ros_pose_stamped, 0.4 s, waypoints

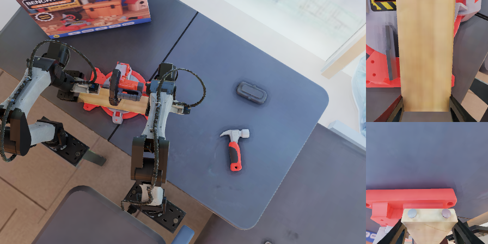R 286 -14 62, -10 24 -96, -92 -39 0, 61. L 188 228 63, 12 -30 -95, -93 -38 0, 60. Camera 75 -276 1355, 17 11 -98, 55 -83 0
right_pose: {position: {x: 0.2865, y: -0.0138, z: 0.0621}, orientation: {x: -0.826, y: 0.547, z: 0.111, w: 0.074}}
right_gripper: {position: 0.0606}
left_pose: {position: {x: 0.1883, y: 0.2278, z: 0.0626}, orientation: {x: 0.819, y: -0.550, z: 0.138, w: 0.092}}
left_gripper: {position: 0.0602}

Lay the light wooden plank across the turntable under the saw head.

right_pose: {position: {x: 0.2917, y: -0.0100, z: 0.0600}, orientation: {x: -0.825, y: 0.548, z: 0.112, w: 0.080}}
right_gripper: {position: 0.0496}
left_pose: {position: {x: 0.1926, y: 0.2296, z: 0.0606}, orientation: {x: 0.819, y: -0.550, z: 0.138, w: 0.088}}
left_gripper: {position: 0.0498}
